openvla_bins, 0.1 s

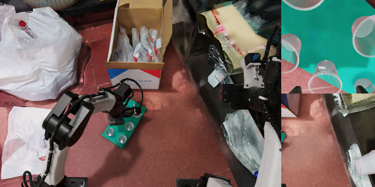R 292 0 639, 1 -12 99, 100 -1 -1, 94. L -113 118 1028, -1 41 91, 12 91 -40, 60. Camera 1055, 0 -39 -92

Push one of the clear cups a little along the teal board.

128 128 128 128 128 128 255 128 128 127 128 128 128 161
